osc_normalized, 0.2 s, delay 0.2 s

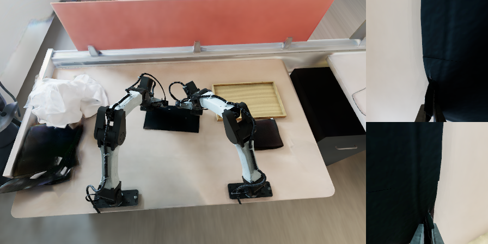R 461 -100 23, 37 -4 -93, 92 -13 37, 8. L 501 162 26, 38 -6 -92, -91 14 -38, 8. Camera -117 10 956, 47 -3 -88, -6 -100 0

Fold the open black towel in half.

[-0.002, 0.001, -0.002, -0.005, -0.001, -0.002, 1.00, 0.002, -0.001, -0.002, 0.000, 0.000, 0.000, 1.00]
